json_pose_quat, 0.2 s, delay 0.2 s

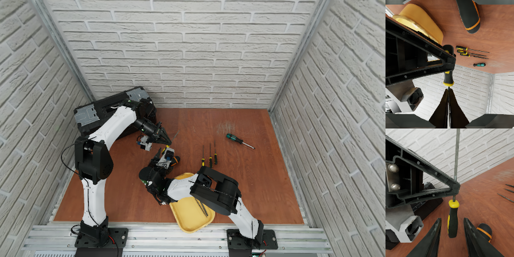R 332 72 140, 99 -10 -9, -13 -89 -44, 39. L 348 48 195, -28 -77 -58, 95 -12 -29, 3. Camera -112 -55 888, 62 -1 -79, 1 -100 1
{"right": {"position": [0.332, 0.072, 0.140], "rotation": [0.123, -0.710, 0.203, -0.663], "gripper": 0.039}, "left": {"position": [0.348, 0.048, 0.195], "rotation": [0.192, 0.621, 0.635, -0.418], "gripper": 0.003}}

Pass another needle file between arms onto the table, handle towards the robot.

{"right": {"gripper": 0.000}, "left": {"gripper": 0.000}}
